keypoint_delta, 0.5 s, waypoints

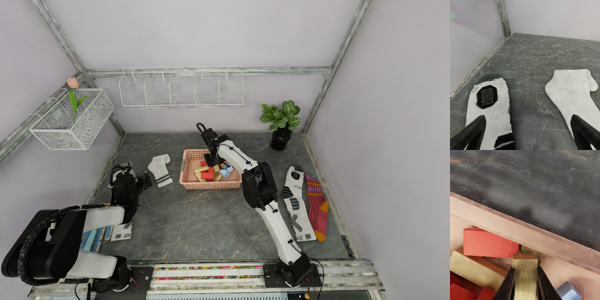R -59 755 537, -14 95 29, 92 1 39, 24. L -421 702 424, -34 39 85, 94 6 35, 94. Camera 790, 0 77 64, 100 0 0

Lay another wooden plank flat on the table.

R506450491523501509479500489 L528452527515517489512528496
